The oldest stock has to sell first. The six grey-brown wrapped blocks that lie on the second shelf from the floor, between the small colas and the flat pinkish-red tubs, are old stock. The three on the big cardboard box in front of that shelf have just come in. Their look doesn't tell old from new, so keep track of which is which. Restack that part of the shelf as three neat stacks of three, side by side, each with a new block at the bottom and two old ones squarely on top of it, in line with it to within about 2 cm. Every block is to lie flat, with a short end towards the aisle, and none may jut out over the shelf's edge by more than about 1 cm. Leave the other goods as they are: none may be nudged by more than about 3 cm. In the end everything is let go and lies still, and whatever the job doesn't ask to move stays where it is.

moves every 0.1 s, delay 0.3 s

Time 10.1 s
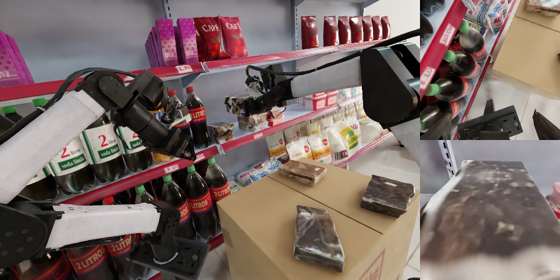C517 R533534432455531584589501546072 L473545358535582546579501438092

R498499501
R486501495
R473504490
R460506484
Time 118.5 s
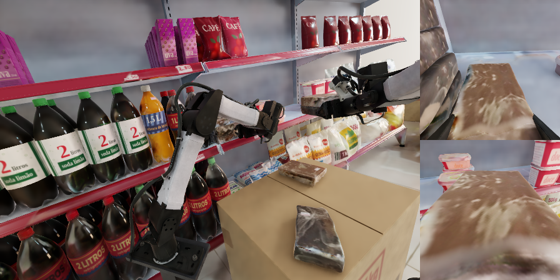C517 R610547417486530594599502514076 L528555444455514588589500545078

L501508500
L502508501
L502508501
L502508501
L502507501
L502507501
L502507501
L502507501
L502506501
L502505501
L502505501
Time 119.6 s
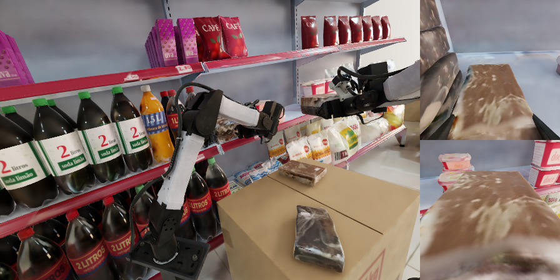C517 R610547417486530594599502514076 L528555444455513588589501546077

L499500500498502500516
L496496499498502500516
L497493500499502500514
L500484502
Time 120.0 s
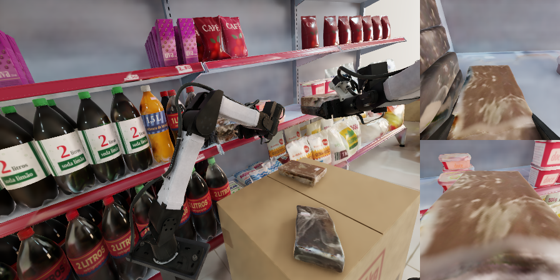C517 R610547417486530594599502514076 L528555444455513588589500546078

L502479501
L504478499
L506476496
L509472494502501497500
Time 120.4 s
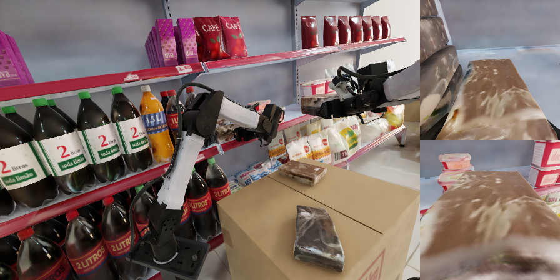C517 R610547417486530594599502514076 L527558443455515588589503545091

L510468489503502496500
L510465486505503494500
R489501500500499500490 L510462480505507494500
R477502499500498500490 L510459475504510494500
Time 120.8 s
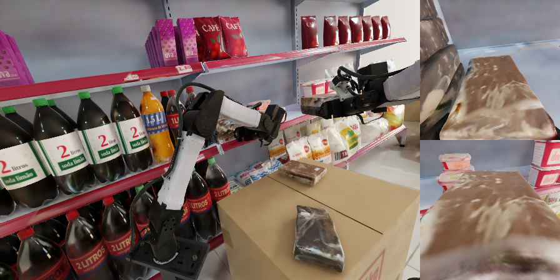C517 R610547417486530594599502514076 L529559441456516588590508544091

R466504499500495500490 L508455467501517496500
R454505498500491500490 L510454463499525497500
R447503498501488500490 L498457458495529499500
R446500498502487500490 L487461455491532503500
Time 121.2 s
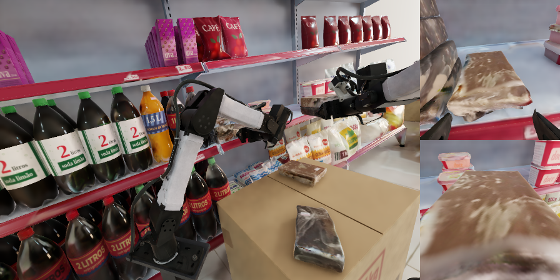C517 R609548417486531594599502514076 L533558434463516591593503537091

R446500498502486500490 L469466457488529503500
R446501497502486500490 L457468458486526502500
R447504497502485500490 L450474456485524501500
R448507497501485500490 L448478454485522499500
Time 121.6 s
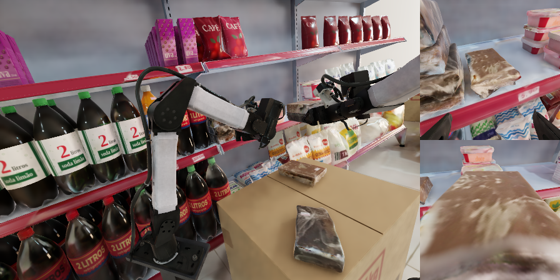C517 R594551417477532592597502524076 L529552420487523596599505512091

R454510498500487500490 L446482452484521498500
R460513500499488500490 L445484450484521498500
R470515501498491500490 L447485447484521498500
R478516503498493500490 L450486445483523498500
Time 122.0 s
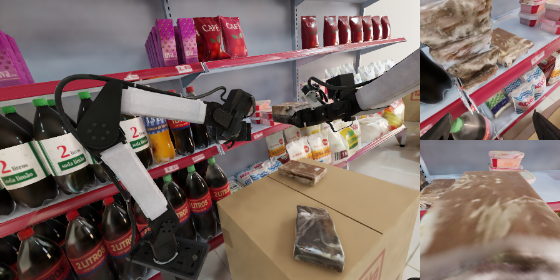C517 R579550417465529589593502536076 L510549403505543590599513489091

R485517505498494500490 L456487442482524498500
R488517506498495500490 L462485439482526498500
R489515505498496500490 L475476441485527495500
R490512505498496500490 L484473445487527494500
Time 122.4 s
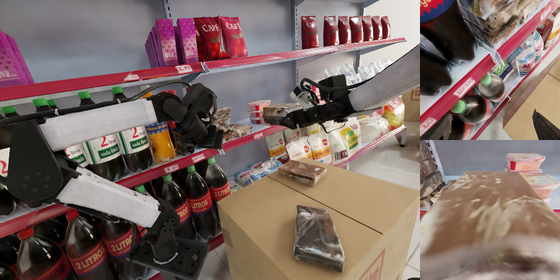C517 R572549416458528587590502543076 L487550385514564575595513471091

R490510505499496500490 L495476455491524493500
R490510505499496500490 L502478464495522493500
R490510505499497500490 L506479476500518492500
R491508504499497500490 L505479485504513492500
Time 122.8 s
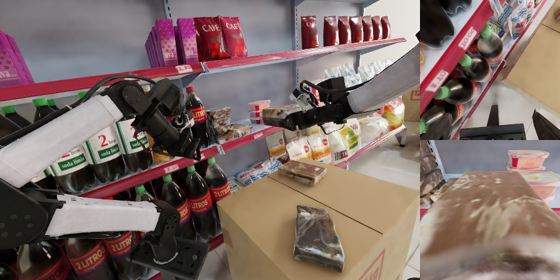C517 R572551416458529586590502544076 L472550365523584550587505451091

R494501503 L505480491507510493500
R497494502 L504480494508508493500
R500490502 L503480496508506494500
R501491502 L503480496508506494500
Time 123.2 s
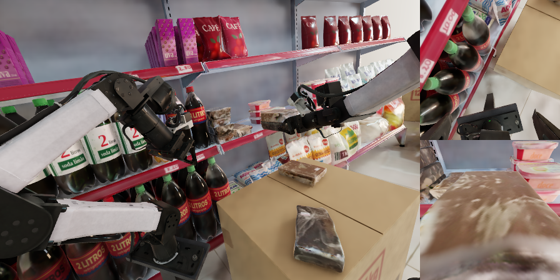C517 R570555417456531584589503545076 L472549360528586542582501443091

R501493501 L502480497508505494500
R501496500 L502481497508505494500
R501498500 L502485498507504495500
L501492499504503497500
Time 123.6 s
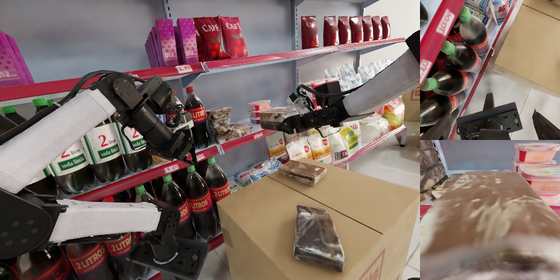C517 R569554417455530584588503547076 L473549359529586542581500442091

L501496500
L501497501
L501498501
hold
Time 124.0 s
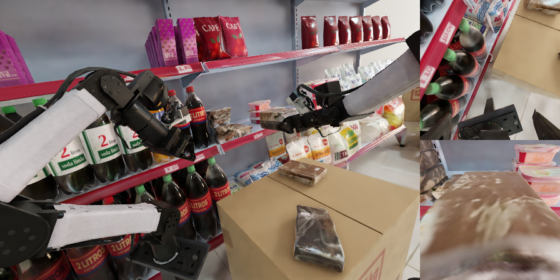C517 R569554417455530584588503547076 L473545358535582545579501438091

hold
hold
hold
hold
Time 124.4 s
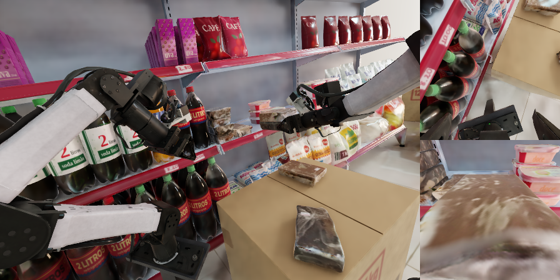C517 R569554417455530584588503547076 L473544358536582545578501437091

hold
R503498500502500501490
R504497500504500502490
R499496502507500504490
R494502502507500505490
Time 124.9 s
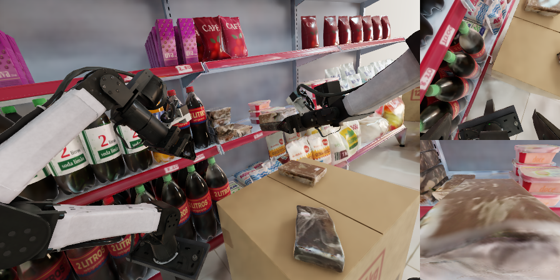C517 R569554417455529584588502547076 L473544358536582545578501438091

R490513512502500505490
R487528522495501505490
R480538535490500504490
R476533542491501503490
